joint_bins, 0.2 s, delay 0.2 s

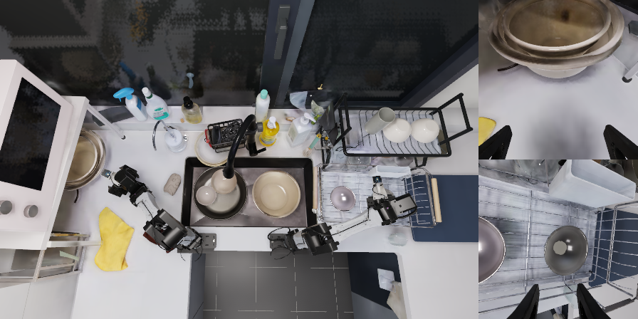R joints -69 90 89 -60 -11 -73, 170 -578 415, 35 -38 -86, 4 -91 42, 39. L joints 47 92 53 8 -16 -10, 279 598 336, 35 79 -50, 91 -41 0, 94. Camera 3 7 1533, 29 1 -96, 1 -100 -1

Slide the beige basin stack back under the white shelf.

128 128 128 128 128 128 108 133 163 145 145 132 130 254
